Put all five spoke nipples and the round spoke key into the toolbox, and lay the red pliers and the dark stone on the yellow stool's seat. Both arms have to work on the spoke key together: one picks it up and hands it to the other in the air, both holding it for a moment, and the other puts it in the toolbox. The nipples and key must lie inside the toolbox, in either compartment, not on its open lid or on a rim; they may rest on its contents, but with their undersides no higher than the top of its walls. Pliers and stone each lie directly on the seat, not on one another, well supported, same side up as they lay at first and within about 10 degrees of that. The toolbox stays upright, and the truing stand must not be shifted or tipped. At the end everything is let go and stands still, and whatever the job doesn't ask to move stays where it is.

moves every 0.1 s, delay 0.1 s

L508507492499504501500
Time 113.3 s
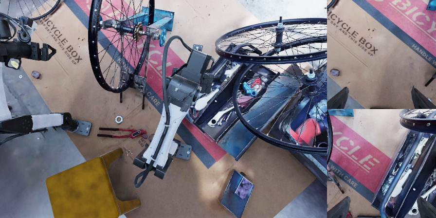C578 R508681310512589544597498478092 L357681347509589545598500479092

L515514485498507502500
L527523471498513504500
L535527461499517505500
L539533453499520506500
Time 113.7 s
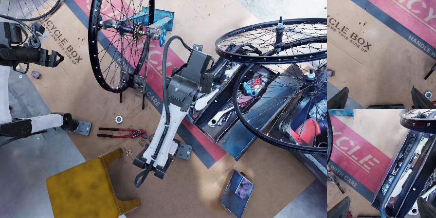C578 R508681310512589544597498478092 L364689341513591539595500468092

L539538451498521506500
L537542450497520505494
L535543450496520505494
L533543450496520504494
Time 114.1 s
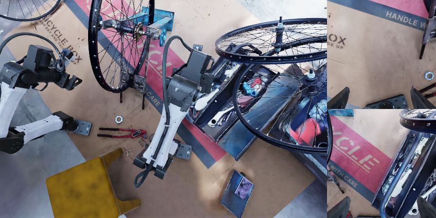C578 R508681310512589544597498478092 L379703322517594529580504441088

L532544450496519503500
L531543447496520501495
L530542445496520499500
L531537442497521496495
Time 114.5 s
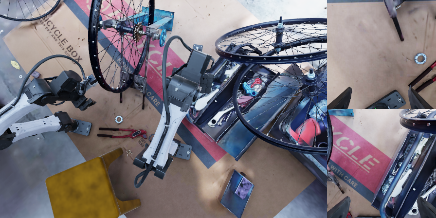C578 R508681310512589544597498478092 L391720303520596517558502419081

L532533439497522494500
L537526438499523491500
L541522439500524490500
L540523446502524491500
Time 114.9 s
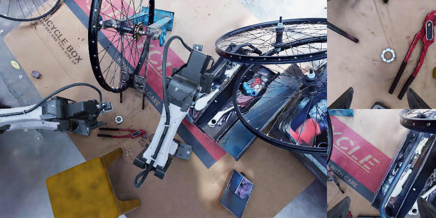C578 R508681310512589544597498478092 L405731281533594506528497404077

L536527452504524492500
L523527469505519494500
L513526483506516496500
L505517496505510498500
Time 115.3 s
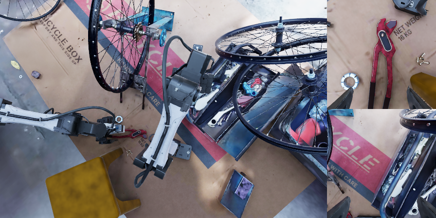C578 R508681310512589544597498478092 L417739265544590497501497400077

L501508500504506499500
L501501501503503499500
hold
L502499501
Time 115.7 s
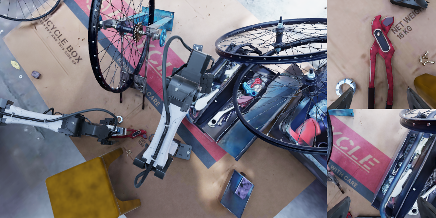C578 R508681310512589544597498478092 L418743264544590497496499400077

L502499501
hold
hold
hold
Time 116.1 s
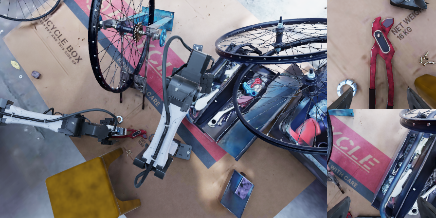C578 R508681310512589544597498478092 L418742265545589498495500400077

hold
L502508499
L504515498
L504522498
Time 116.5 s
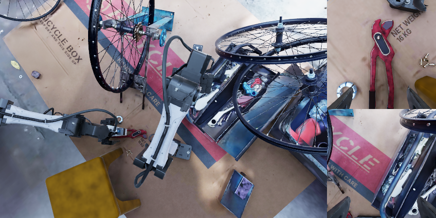C578 R508681310512589544597498478092 L419743264547588498495501400077

L504525499500498502500
L504523499
L503522499499498502500
L501513500499498502500
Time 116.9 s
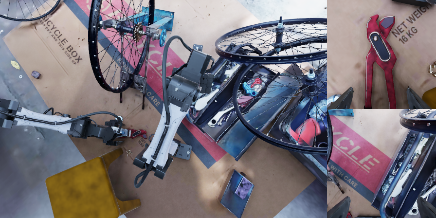C578 R508681310512589544597498478092 L422751264546589498494501400077

L499507500499498502500
hold
hold
L500501500499498501460
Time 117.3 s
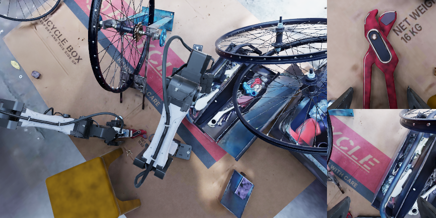C578 R508681310512589544597498478092 L422753264546589499494502400077

L500501500499498501460
L500501500499498501460
L500501500499498500460
L500501500499498500460
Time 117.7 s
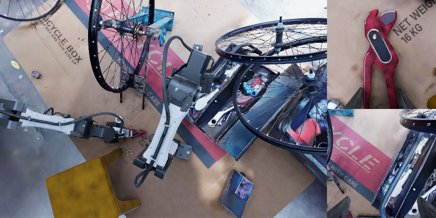C578 R508681310512589544597498478092 L422753264546589499495501400049

L500501500499498501460
hold
hold
hold
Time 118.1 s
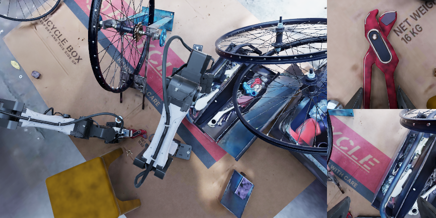C578 R508681310512589544597498478092 L422753264546589499496501400049

hold
hold
hold
hold
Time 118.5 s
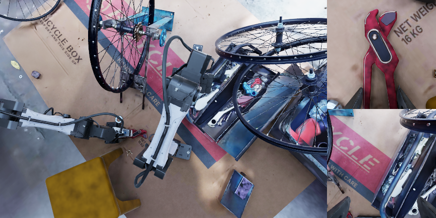C578 R508681310512589544597498478092 L422753264546589499497500400049

L502490497500505501490
L504479495500508501490
R493505497499494500500 L512457488501517499490
R486509494497489500500 L519439481500526497490
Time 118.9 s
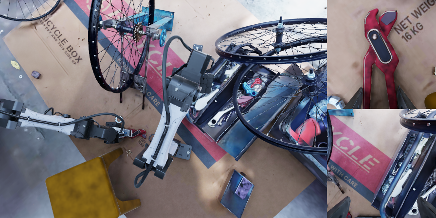C578 R508681310512589544598498478092 L420752264540592499495502400049

R473517489496478500500 L530419474498534492490
R462520484496469500500 L539404469496538487490
R454523480496461501500 L537399467496540485490
R452525479496457501500 L530403466497542486490
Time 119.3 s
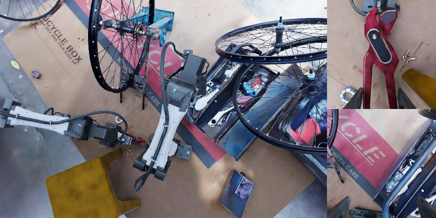C578 R500688307502592539600499497092 L424732258532594489468500405049

R451528479497454502488 L522409462497543487490
R451528478497454503488 L516411457496545486490
R451528476498453504485 L507413450495547485490
R452528475499453505491 L499415444495548485490
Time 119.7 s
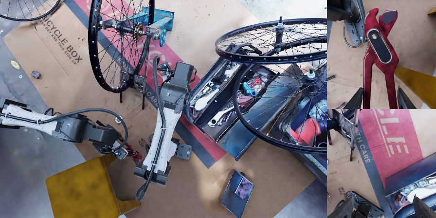C578 R486698300484594529591503540078 L429708249527594477436499423049

R453528474500454507487 L484428437494548486490
R454527473500454508490 L473440433493547486490
R455527472501455509486 L460454432492546489490
R456528472501455510490 L453462433492545491490
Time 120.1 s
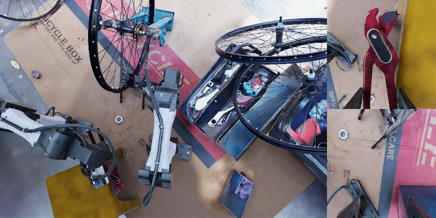C578 R472709291468594511563512577061 L423691230517592465409501460049

R458527472502456512486 L449469434491544492490
R459527470502456514490 L447473435490543493490
R460527468502457515485 L451481442490542496490
R461527467501457516489 L455488449490542498490
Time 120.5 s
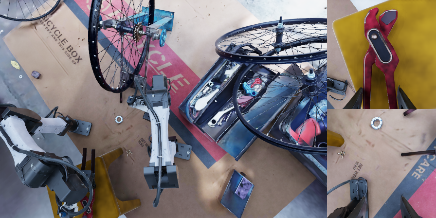C578 R459720282459591492521518596042 L407687210500591459400501503049

R462527465500458518488 L469498465491535499490
R463527464499459519492 L480504478491529499490
R465526461498459520495 L488503489492520499490
R466526459497460521500 L491503494494513500490
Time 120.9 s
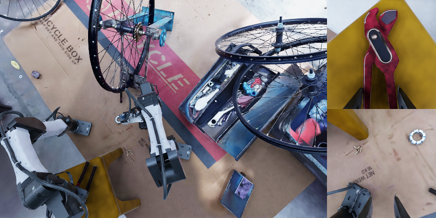C578 R447731271455584470474520594027 L399691200485591462405498533049

R468526457497461522500 L492501494494509500490
R470525455496462523500 L493502496496507501490
R474522456495465523500 L493501498496506500490
R477520457494468522500 L492500499497506501490
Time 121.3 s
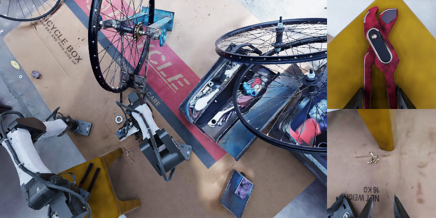C578 R437742258458575448433514573026 L399693199483590460407499537049

R482514465494475519500 L492500499497506501528
R486509472494481516500 L491499499497506501528
R491502484496489512500 L491499499497505501523
R495498490497494508500 L493499499498505501500
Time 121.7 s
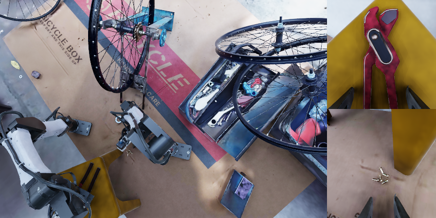C578 R432749249464566434415505552026 L399693199483590460407499538075

R497497494498497505500 L493499499498504501500
R498498495498498504500 L494499499498503501500
R498498496498499503500 L495499499
R498498496498499503500 L496499499
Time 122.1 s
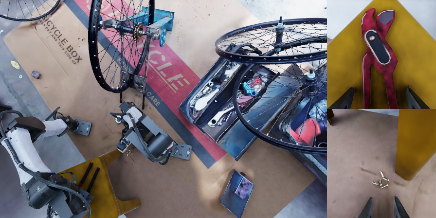C578 R431748247463564433413502549026 L398693199482590459409500540075

R499499497 L497499499
R499499498 L497499499
L497499499
L498499499
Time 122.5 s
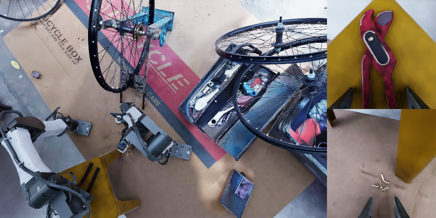C578 R430748247463562431413501549026 L398693199481589459409500541075

hold
hold
hold
R497505497501497500500 L500489500498500498500
R494510493501494500500 L500479500496500497500
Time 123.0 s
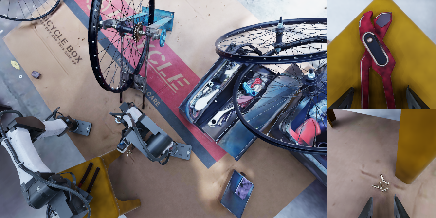C578 R430748246463562431412500548026 L397693198480589459409499542076

R495512492500493499500 L513470507493496494500
R496511493499495498500 L529462513490491491500
R496509496500496499500 L541462523490486490500
R496508497500497499500 L548463530490483489500
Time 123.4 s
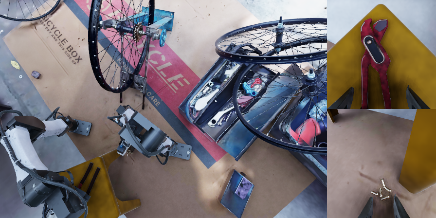C578 R429752243468562428409500541026 L398688200481587455408500539076

R497505499 L541467528491485489500
R498503501 L533469524492488489500
R499503503 L522473515494492490500
R500504503 L515477510495495491500
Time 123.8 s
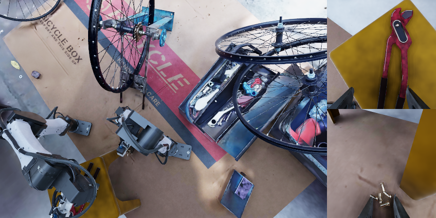C578 R428753242469560427408500539026 L409684207491585448403505525076

R500504504502500498500 L511480507496497491500
R500503504502500498500 L511482507497497492500
R500503504503500498500 L511482507497497491500
R500503504503500498500 L511482507497497491500
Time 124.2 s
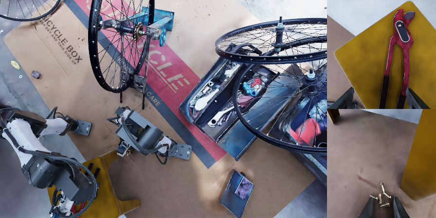C578 R428753242469560426408500539026 L410682207492584447403506524076

R500503504 L508487506498498493500
R500503503 L505492505499498495500
R500502503 L504497503501499497500
R500502503 L503500502
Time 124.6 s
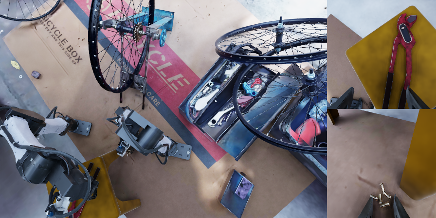C578 R428753242469560426408502540026 L411678208498583444403513522076

R500502503 L502502502
R500502503 L501504501
R500502503 L500504501
R500502503503499500500 L500504500
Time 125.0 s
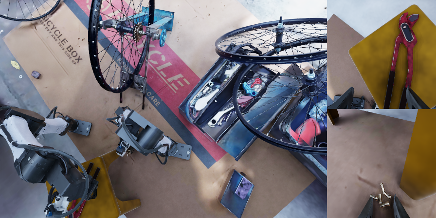C578 R428753242469560426408502540026 L412677209500583444403515522076

R500502503 L501503499
R500502503503499501500 L501503499
R500502503503499501500 L501503499
R500502503503498501500 L501503499
R500502503503499501500 L501502499
R500502503503499501500 L501502499
R500502503503499501500
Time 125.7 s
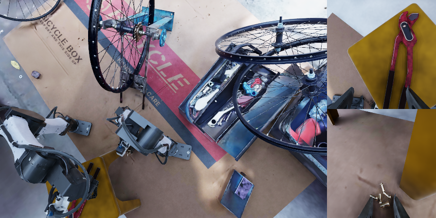C578 R428753242469560426409502540026 L412678209499584445403513522076

R500502503503499501500
R500502503503499501500
R500502503503499501500
R500502503503499501500
R500502503503499501500
R500502503503499501500
R500502503503499501495
R500502503503499501495
R500502503503499501493
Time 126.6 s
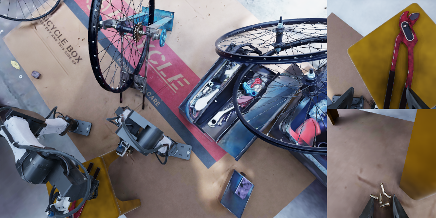C578 R428753242469560426409502540023 L412678209499584445403513522076

R500503503503498501493
R500503503503498500493
R500503503503498501493
R501497505503500501494
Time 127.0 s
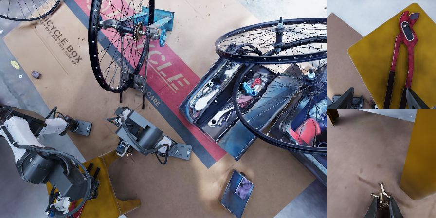C578 R428753242469560426408502540014 L412678209499584445403513522076

R502492508503502501495
R503488509504503502495
R502483510503505503495
R500484505500504504495
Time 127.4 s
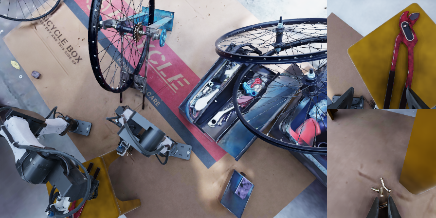C578 R429752244470565430409501541012 L412678209499584445403513522076

R497487501498503505506
R496489499497502504500
R496488498496503504500
R496488498496503505500
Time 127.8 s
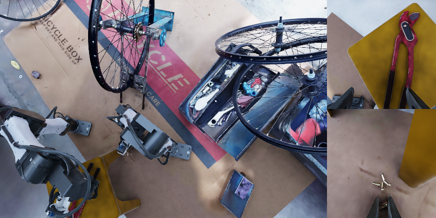C578 R430752245469567432409501542012 L412678209499584445403513522076

R496488498496503505500
R495489497495502505500
R497492496496501503500
R497495498497501503500
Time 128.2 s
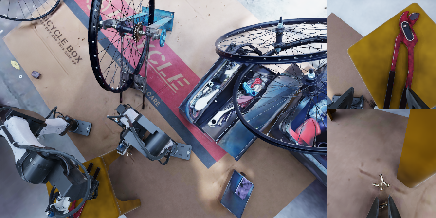C578 R429750245467565431410499543012 L412678209499584445403513522076

R498497499
hold
hold
hold
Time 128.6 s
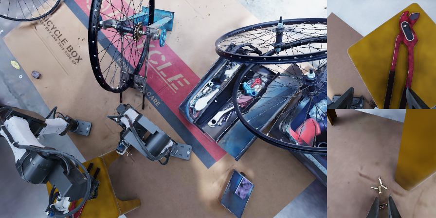C578 R428749245465562430410498544012 L412678209499584445403513522076

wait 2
R505493506502504497500 L498503512500494501500
R509485513505509494500 L497505523501489502500
R518475527509517490500 L493510544502479503500
R526471539513523486500 L490510559502472502500
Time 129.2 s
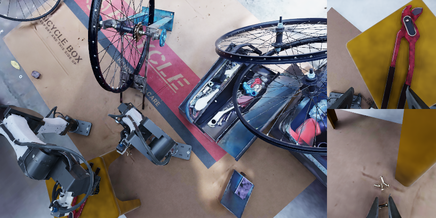C578 R431744247462564433413500549012 L412680213501584446402511516076

R535470550516528483500 L487517571503464503500
R542472554517530480500 L487524574503460503500
R549474554517530478500 L489536570503458505493
R553474553516530477500 L492545565503457505493
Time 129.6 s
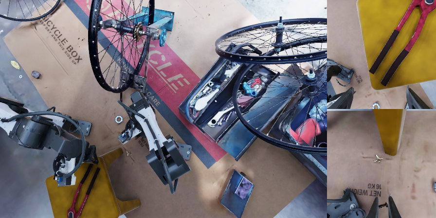C578 R442731261453577457434503575012 L409685235519584449403510480074

R558473549516531477500 L495554558502457505493
R561472546514531477500 L496559554501457505500
R564470540513532477500 L495563552500456504495
R566469537511533477500 L495565551499456504500
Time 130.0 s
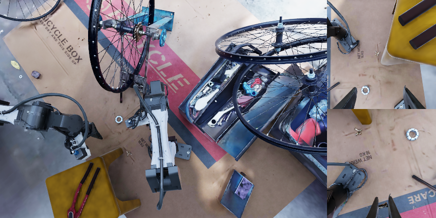C578 R460720277459590488467498594012 L408701253538584462420509440065

R567469529510534479500 L494566549498455503500
R568468524509535480500 L494567549498455502500
R567469515507536482500 L493567547496455501500
R567469510506536483500 L492566547495455499500
